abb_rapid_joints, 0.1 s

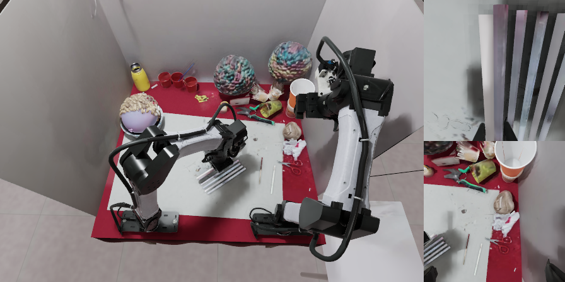R joints -13 77 99 -85 -6 -12, 270 -274 319, 48 0 -88, 1 -100 0, 92. L joints -49 105 67 -54 0 5, 206 -4 39, -1 1 -100, -81 -59 0, 14. Camera -129 0 877, 47 2 -89, 2 -100 -1
T_ROB_R: MoveAbsJ [-12.7,76.5,99.5,-85.2,-5.6,-11.5], vmax, fine, tool0;
T_ROB_R: g_MoveTo 91.8;
T_ROB_L: MoveAbsJ [-48.9,104.6,66.9,-53.8,0.4,5.3], vmax, fine, tool0;
T_ROB_L: g_MoveTo 14.4;

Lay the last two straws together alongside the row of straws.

T_ROB_L: MoveAbsJ [-49.1,104.9,65.9,-52.6,0.2,5.1], vmax, fine, tool0;
T_ROB_L: g_MoveTo 10.4;
